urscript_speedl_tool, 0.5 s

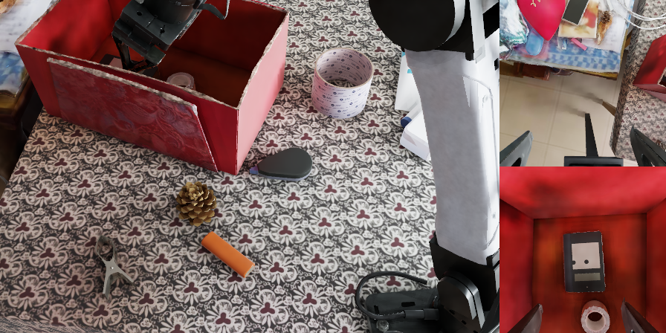R -138 472 522, -46 88 14, 38 6 92, 70. L -464 254 401, -6 88 47, 100 1 10, 92. Camera 555, 0 82 58, 100 0 0

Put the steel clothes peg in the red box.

speedl(in_tool([0.003, -0.162, -0.142, -0.14, -0.36, 0.53]), a=5) # right
rq_move(92) # right
speedl(in_tool([0.000, 0.000, 0.000, 0.00, 0.00, 0.00]), a=5) # left
rq_move(0) # left
